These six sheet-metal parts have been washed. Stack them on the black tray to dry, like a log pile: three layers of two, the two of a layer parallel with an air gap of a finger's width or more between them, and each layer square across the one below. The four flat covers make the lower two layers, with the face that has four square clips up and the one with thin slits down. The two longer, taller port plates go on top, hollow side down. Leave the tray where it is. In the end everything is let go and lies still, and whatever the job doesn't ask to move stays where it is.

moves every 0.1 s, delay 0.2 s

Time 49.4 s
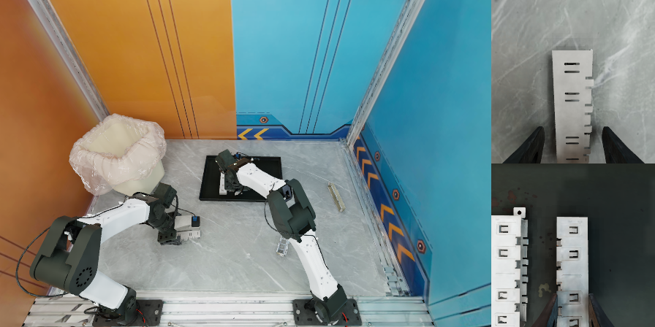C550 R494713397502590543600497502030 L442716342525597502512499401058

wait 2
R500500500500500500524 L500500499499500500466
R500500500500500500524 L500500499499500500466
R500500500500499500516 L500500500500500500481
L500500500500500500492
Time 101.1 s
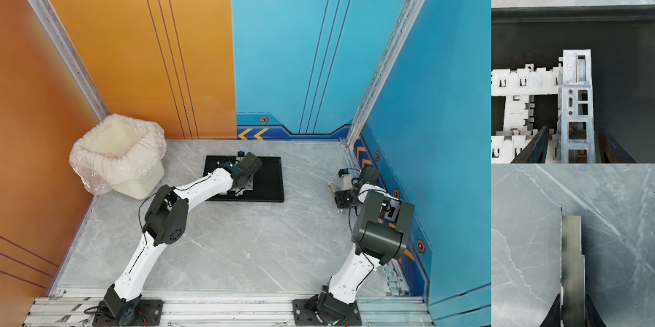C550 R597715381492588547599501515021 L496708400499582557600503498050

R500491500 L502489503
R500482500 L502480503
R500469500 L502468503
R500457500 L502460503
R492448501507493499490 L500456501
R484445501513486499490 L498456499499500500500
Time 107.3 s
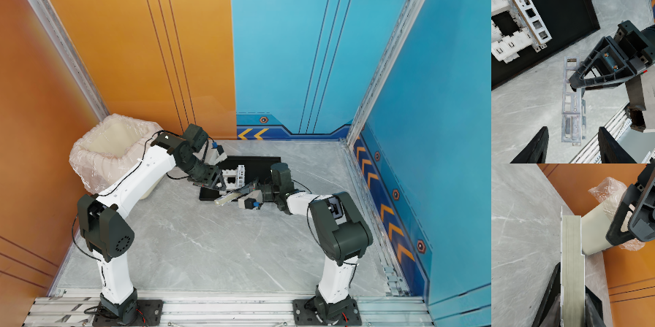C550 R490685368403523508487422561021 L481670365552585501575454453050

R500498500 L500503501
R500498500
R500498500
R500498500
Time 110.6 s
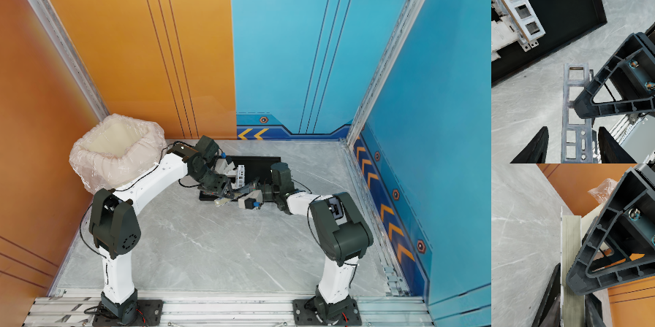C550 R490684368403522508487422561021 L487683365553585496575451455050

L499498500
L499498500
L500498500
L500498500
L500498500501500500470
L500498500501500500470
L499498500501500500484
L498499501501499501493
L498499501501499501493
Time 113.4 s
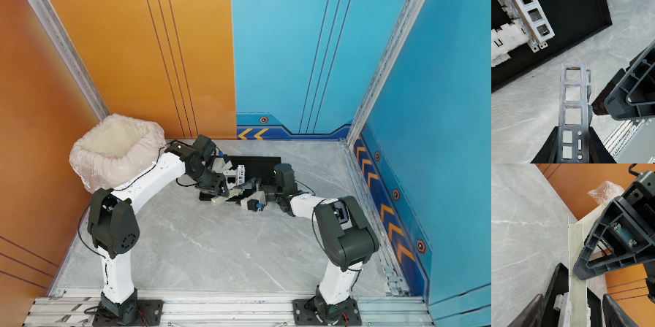C550 R495680365403522510488421560058 L483684367551586499577454456028

R529500490493504498500 L485485530513486507490
R529508496492504498500 L487487537513485507490
R532515502491504498500 L489490544514484507490
R532517503491504498500 L489492546513484507490
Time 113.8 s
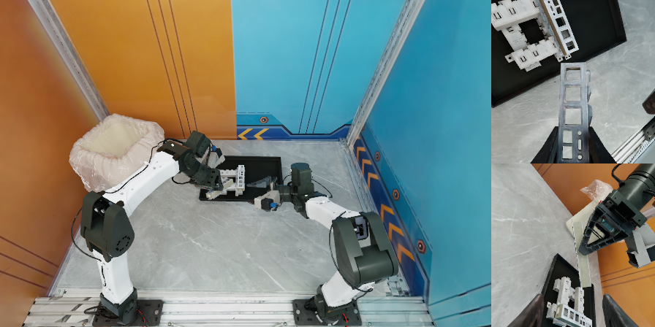C550 R505676364404523516492422563058 L478679374544588514584464459028

R534516504492505499500 L494510547514483508490
R530515501492504500500 L497531547513482509490
R523512500493503500500 L500541540510483509490
R521512499492503501500 L502546535510483509490
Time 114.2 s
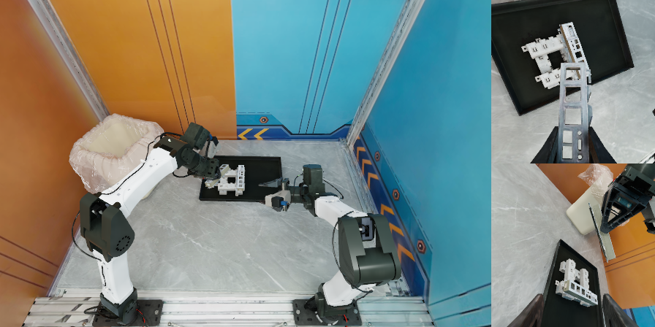C550 R517680366406526522496427568058 L476675384537587533591475466028

R517511498492503501500 L505541531512483508490
R515510497492503501500 L505535529513484507490
R514510497492503501500 L504530529514484507490
R511510496493503502500 L502527528513484506490
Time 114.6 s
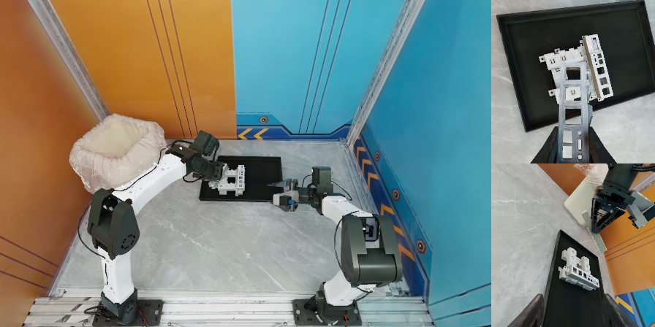C550 R523681368408527527500430572058 L477685389525587543596485475028

R509509496493502502500 L500525525512484506490
R507507496494502502500 L499524521511486505490
R504503498496501502500 L498521517508489504490
R504503497495501502500 L498521516508489505490
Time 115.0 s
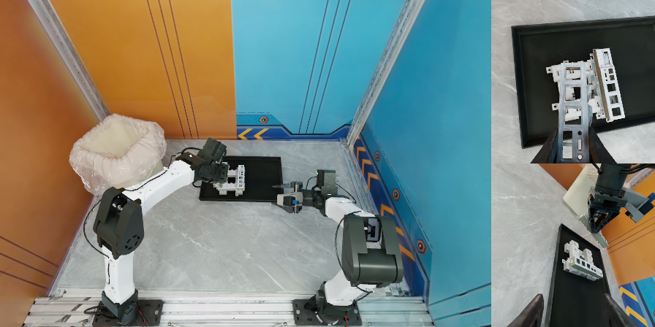C550 R526683367409528529503433574058 L478688393517583553598491483028

R504502498495502502500 L499520516509488505490
R505502498496502502500 L499523515510487506490
R505502498496502502500 L499524513509487506490
R504501499497502502500 L497522512507489505490
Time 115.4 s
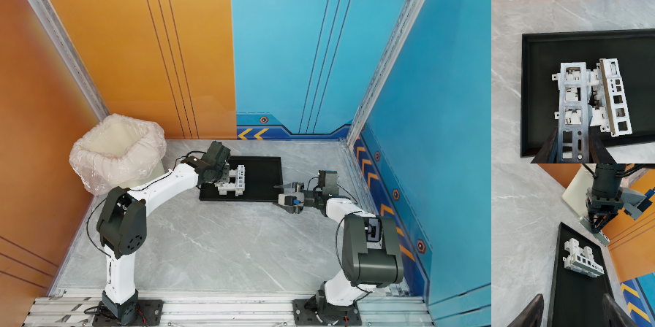C550 R528684367409528530505436576058 L478690396509579560599496490028

R502499500 L496518512506491504490
R501499499 L495515510504493503490
L496515509503494502490
L497517507502495502490
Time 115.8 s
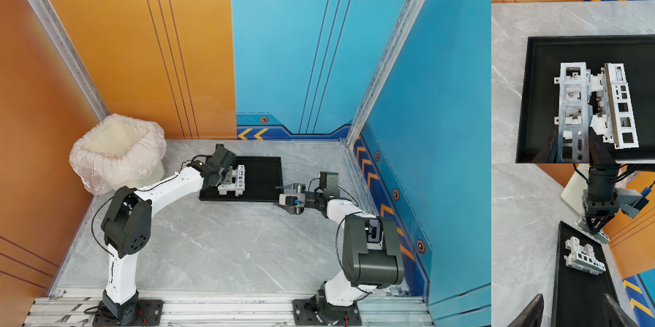C550 R528684367409528531507437578058 L478692397504576564600499495028

L498517507502495502490
L498516505501496502490
L498510502501497501490
L500502501
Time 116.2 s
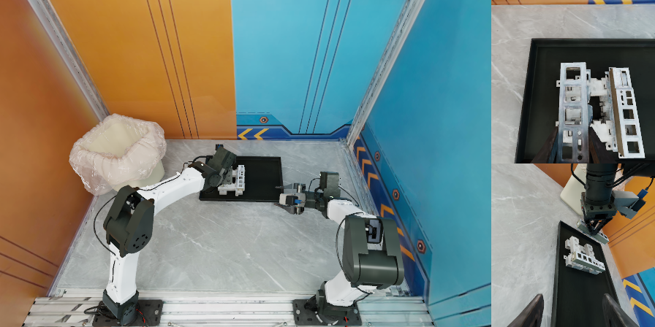C550 R529684367409528532508438578058 L478695398500576565600501498028

L501497501
L501496501
L501497500
L500498500
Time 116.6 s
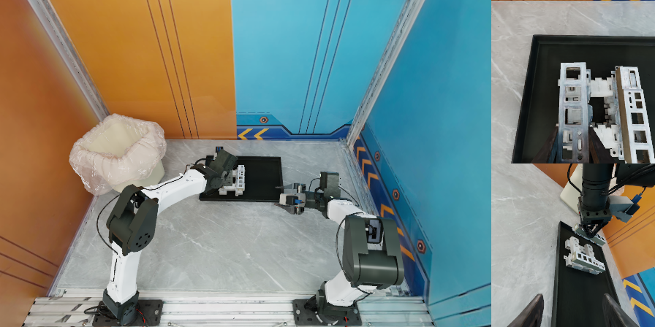C550 R529684367409528531508438578058 L477696399499575566600501500028

L500498500
L500498500
L500498500
L500498500
hold
L501504502499502502490
L501510504499503503490
L502514507499503504490
L502518509499503504490
L503517510499503503490
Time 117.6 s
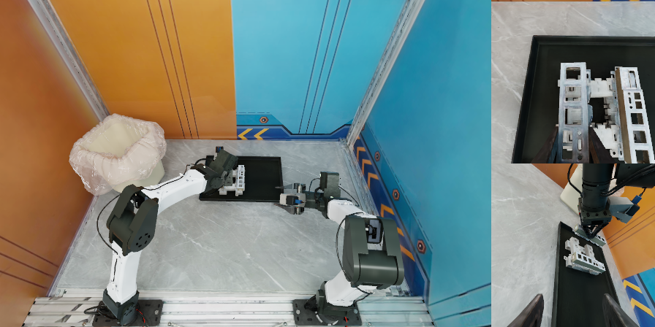C550 R528684367409528531508438578058 L478697399499575566600502499028

L503512509
L503508509
L502507509
L502509509
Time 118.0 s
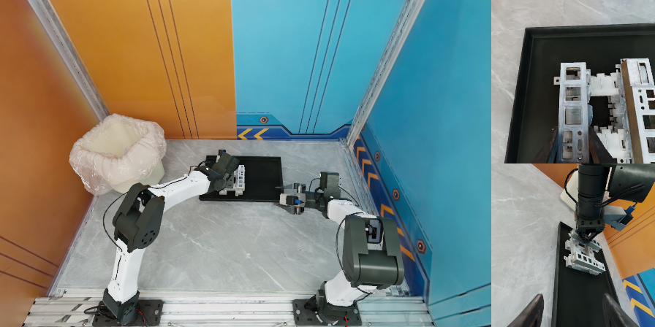C550 R528684367409528531508438578058 L478702400498576564600505497028

L501511509
L500510508
L499508507
L499505506
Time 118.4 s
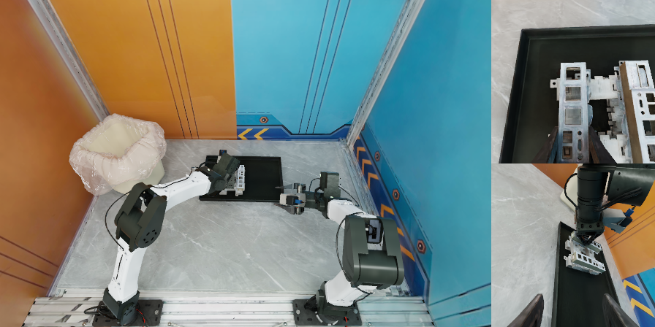C550 R528684367409528531508438578058 L479704401498576565600505497028

L499503506
L498504505
L498504505
L499504504
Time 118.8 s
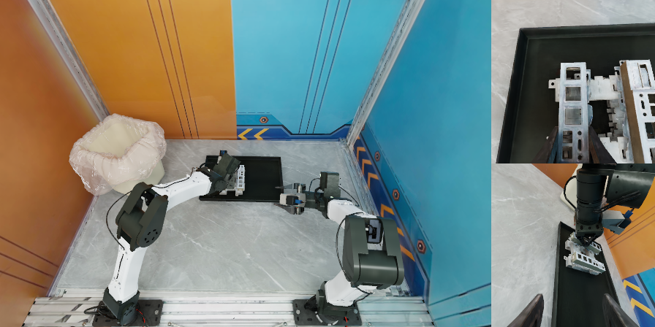C550 R528684367409528531508438578058 L479704401499576565600505497028

L500502503
L502500501
L503498501
L502498500
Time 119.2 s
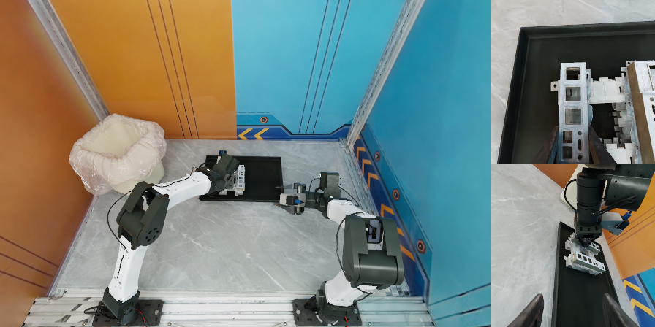C550 R528684367409528531508438578058 L478706402498576565600506496028

hold
hold
hold
L499501499500500500523
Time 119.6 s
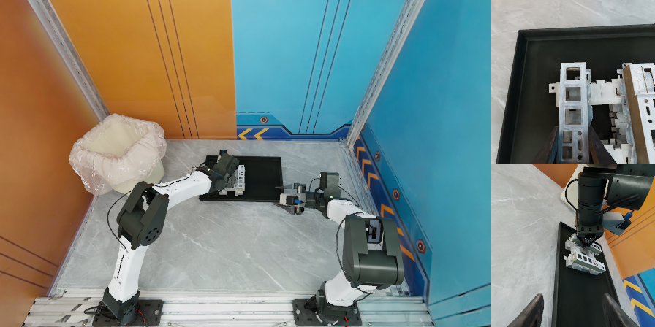C550 R528684367409528531508438578058 L479705403499576565600505496028

L499501499500500500523
L500501499500500500516
L499502498
L499502498
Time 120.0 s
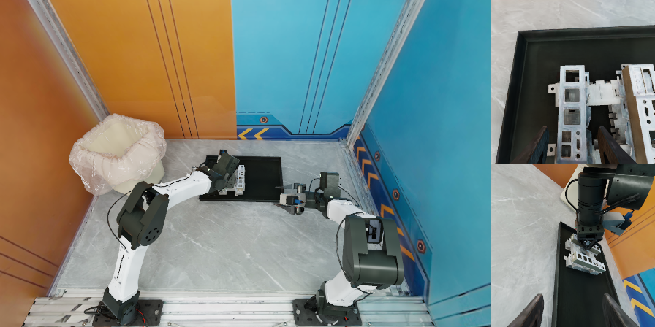C550 R528684367409528531508438578058 L479705403499575566600505496049

L499502498
L499493498
L499484498
L499472498
L499459499
L498443497501500500505
L495434494500500500505
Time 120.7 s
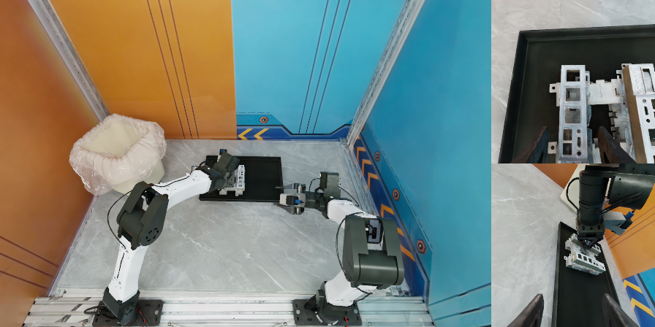C550 R528684367409528531508438578058 L479703403499576565600505496049

L483441482
L474451472
L465466463
L462481462
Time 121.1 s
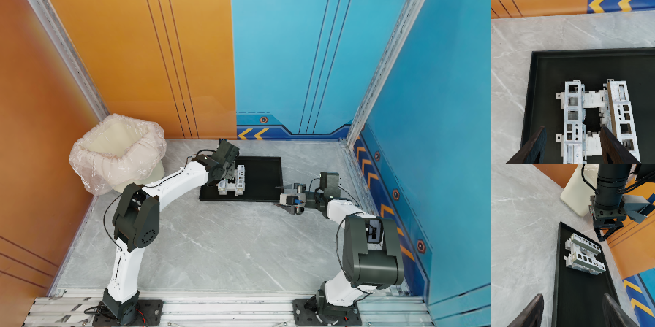C550 R528684367409528531508438578058 L477687401500575566600504496054

L463489463
L465492464
L468491467
L469490470503501498500
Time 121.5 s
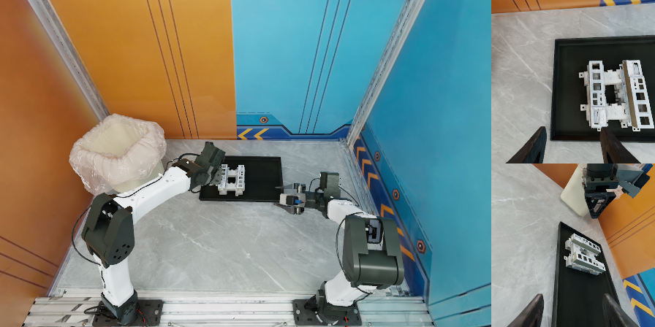C550 R528684367409528531508438578058 L465684388497577563600507496054

L470492471504500498500
L472495473503500498500
L476497477503501498500
L480498481503501498500
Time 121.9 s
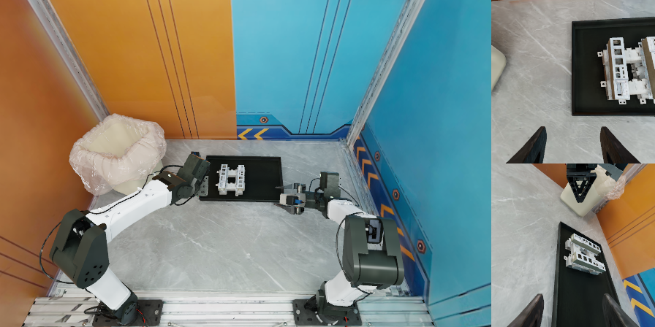C550 R528684367409528531508438578058 L455685378497577564600507497054

L488497489503501498500
L491496491502501498500
L492496492
L490498490
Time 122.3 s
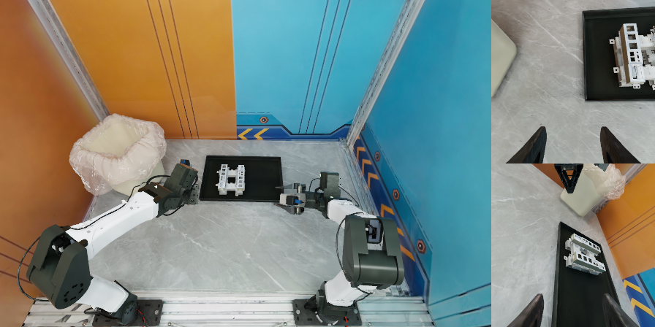C550 R528684367409528531508438578058 L449685373498577564600506496054

L490497490
L494496493
L495496494
L494497494
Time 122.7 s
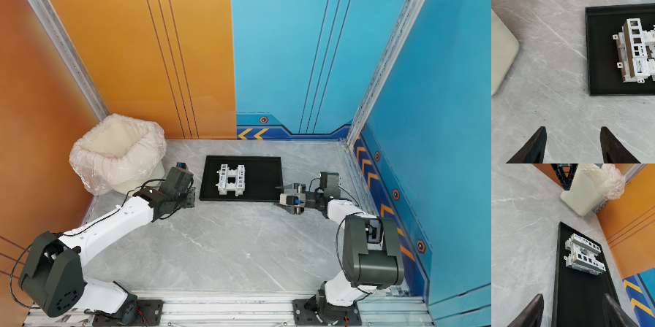C550 R528684367409528531508438578058 L447686370498577564600505496054

L493498493
L492497493
L495496495
L497496497
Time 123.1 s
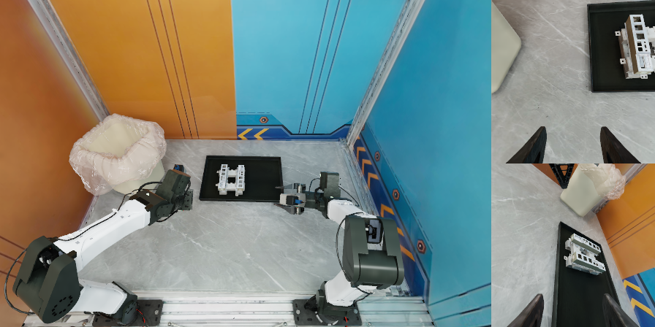C550 R528684367409528531508438578058 L445687368498577564600505496054

L498496499
L498497499
L498497499
L499497499
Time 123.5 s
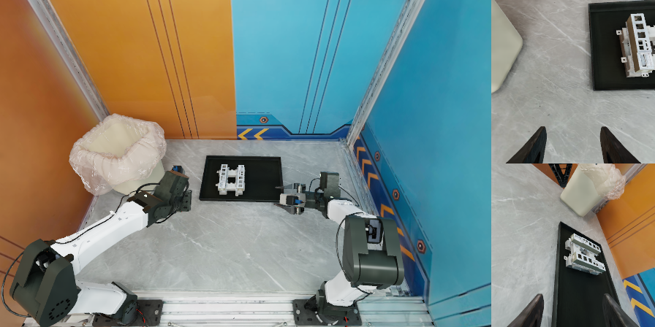C550 R528684367409528531508438578058 L444687367499576564600505496054

L500497500
hold
hold
hold
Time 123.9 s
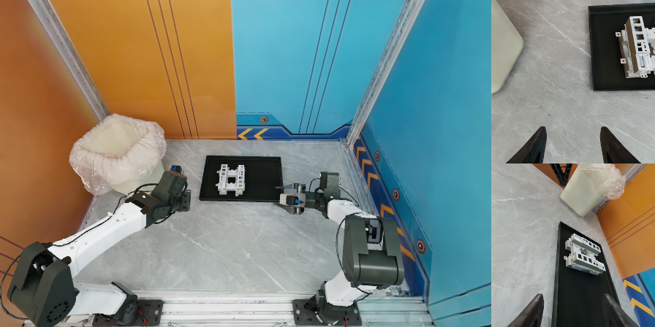C550 R528684367409528531508438578058 L444686367499576565600504496054

hold
hold
hold
hold
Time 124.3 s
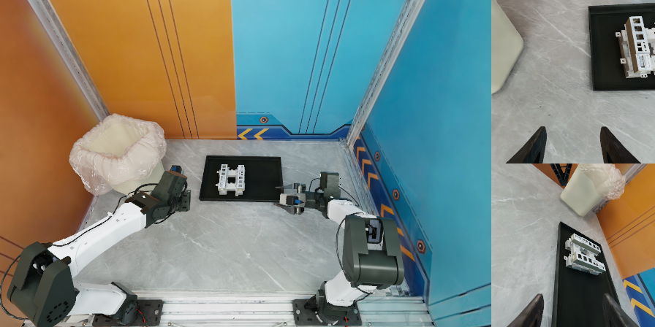C550 R528684367409528531508438578058 L444686367499576565600504496054

hold
hold
hold
hold
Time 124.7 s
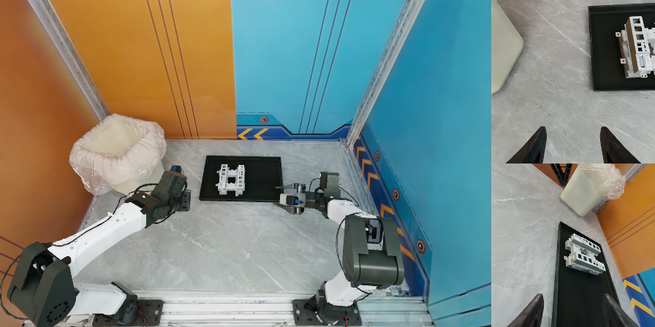C550 R528684367409528531508438578058 L444686367499576565600504496054

hold
hold
hold
hold
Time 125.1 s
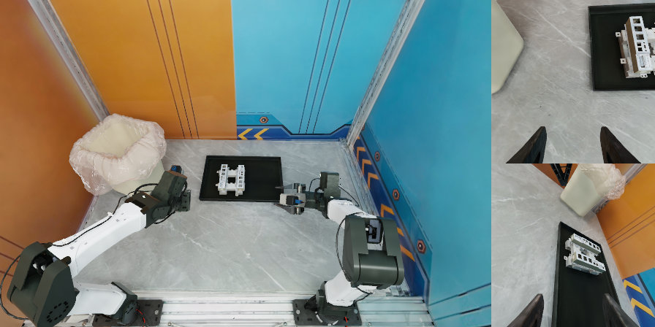C550 R528684367409528531508438578058 L444686367499576565600504496054

done
